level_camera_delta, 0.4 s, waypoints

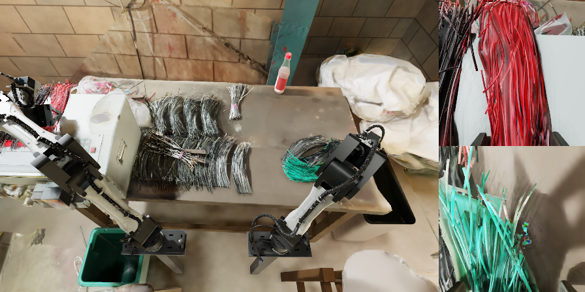R 459 849 468, 2 95 30, 45 26 -85, 74. L -556 612 538, 5 70 72, 100 -6 0, 51. Camera 877, 1 83 56, 100 -1 0

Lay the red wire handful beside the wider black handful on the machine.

R496503506503498502499 L499501498498499500502
